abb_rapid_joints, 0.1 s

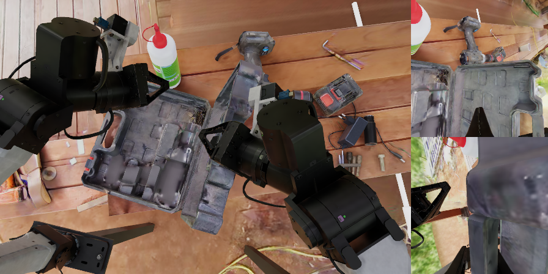R joints 42 87 86 -42 -19 62, 279 15 289, 30 71 -64, -7 -65 -76, 30. L joints -18 83 80 -41 24 -39, 360 124 279, 50 -59 -63, -2 -74 68, 0. Camera 157 -1 769, 25 5 -97, 22 -98 0
T_ROB_R: MoveAbsJ [42.1,87.3,86.3,-41.6,-19.2,62.3], vmax, fine, tool0;
T_ROB_R: g_MoveTo 29.9;
T_ROB_L: MoveAbsJ [-17.6,82.6,80.1,-41.3,24.3,-39.4], vmax, fine, tool0;
T_ROB_L: g_MoveTo 0.0;

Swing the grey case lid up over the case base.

T_ROB_R: MoveAbsJ [47.9,94.9,94.3,-38.0,-11.2,66.8], vmax, fine, tool0;
T_ROB_R: g_MoveTo 30.1;
